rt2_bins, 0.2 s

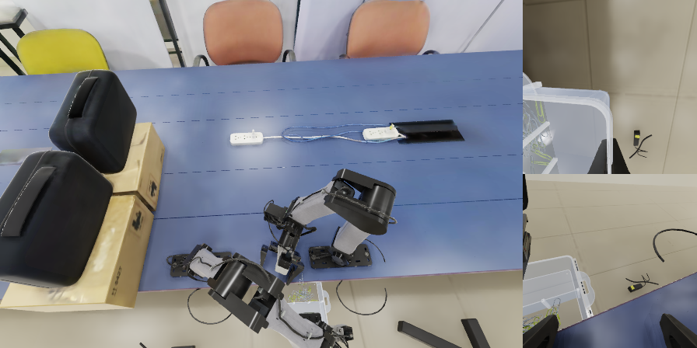R -51 -8 30, -79 44 -44, 40 90 17, 92. L -195 -110 -61, 18 -13 -98, -98 1 -18, 2. Camera -182 19 835, 54 0 -84, -5 -100 -3

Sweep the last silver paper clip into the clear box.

0 128 128 127 128 128 128 0 128 128 128 128 128 128 255
